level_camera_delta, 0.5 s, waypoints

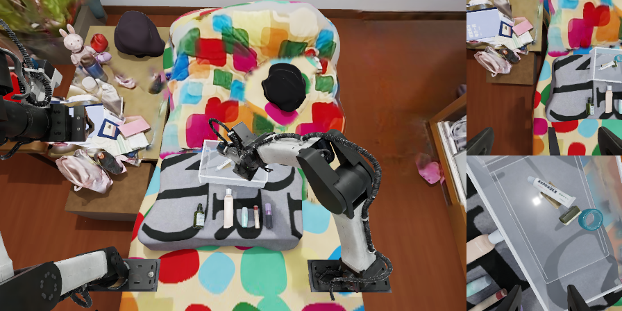R 44 835 372, -14 97 20, 48 -11 87, 41. L -349 471 306, 0 88 48, 100 -1 0, 94. Camera 964, 1 89 45, 100 -1 0

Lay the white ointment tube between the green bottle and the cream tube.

R447507541494419505501 L500500500500500500500
